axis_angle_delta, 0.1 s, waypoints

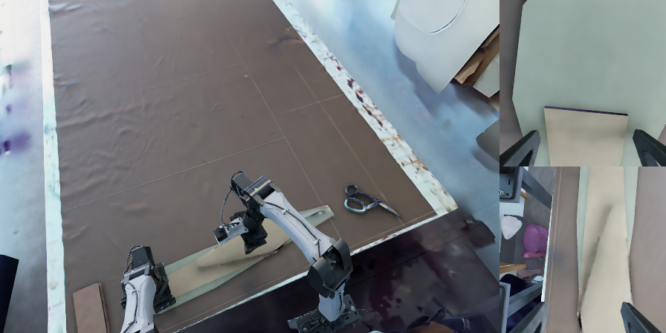R 298 -44 186, -22 40 -89, 97 12 -19, 71. L 285 252 24, 0 0 -100, 99 11 0, 92. Camera 68 22 1063, 47 -18 -86, -36 -93 0

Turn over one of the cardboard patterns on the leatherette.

right position: 0.0 0.0 0.0; rotation: -0.38 -0.72 -0.58 0.2; gripper: 7.0
left position: -0.3 0.0 -0.9; rotation: -0.19 0.95 -0.25 2.0
